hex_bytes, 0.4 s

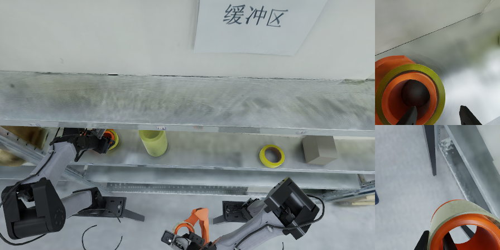R -16 827 -35, -49 84 25, 45 0 89, 17. L -344 817 362, 28 85 45, 88 -5 -47, 51. Camera 893, 1 88 48, 100 -2 0

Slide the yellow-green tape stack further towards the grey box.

800800800800800800FFF9318E78A29338CF57B726
